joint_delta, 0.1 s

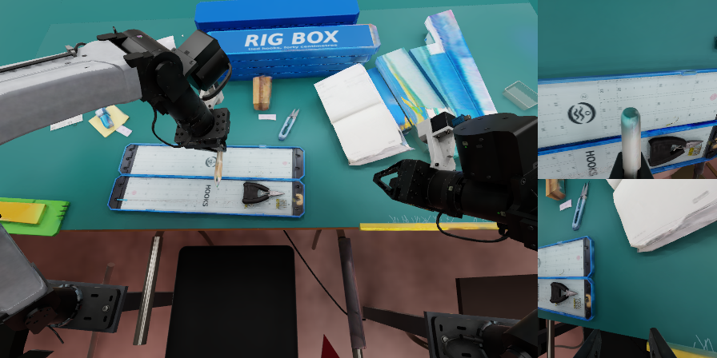R joints 34 69 42 -25 -7 43, 255 -204 121, 44 45 -78, 0 -87 -50, 40. L joints -36 118 97 -60 9 -39, 332 125 81, 2 -21 -98, 3 -98 21, 9. Camera 57 -23 568, 39 7 -92, 8 -100 -5

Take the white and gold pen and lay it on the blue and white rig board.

R432464482427485401501 L496531504451427502491
